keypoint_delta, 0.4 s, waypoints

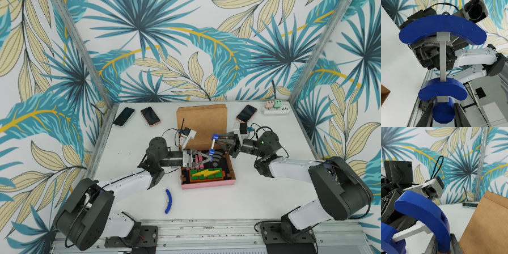R 91 597 419, -97 -13 21, 22 -2 98, 13. L 52 611 340, 100 0 1, 1 -87 -49, 23. Camera 859, -1 78 62, 100 2 0

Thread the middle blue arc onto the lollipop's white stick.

R495509480503499511501499497 L500498501500507502500495496
